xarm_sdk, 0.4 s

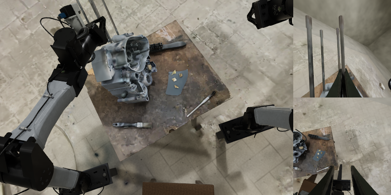R 277 -376 314, 49 2 -87, 1 -100 -1, 40. L 468 56 271, 78 -59 -21, -40 -73 56, 7. Camera -3 -3 843, 28 1 -96, -31 -94 -10
right.set_servo_cartesian([277.2, -375.5, 313.9, -179.3, -29.6, 0.3])
right.set_gripper_position(372)
left.set_servo_cartesian([468.4, 56.4, 270.9, 110.6, -53.2, 36.2])
left.set_gripper_position(68)

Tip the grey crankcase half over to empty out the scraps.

right.set_servo_cartesian([277.2, -375.5, 314.0, -179.3, -29.7, 0.3])
right.set_gripper_position(370)
left.set_servo_cartesian([489.4, 109.5, 241.5, 108.7, -43.9, 41.1])
left.set_gripper_position(0)
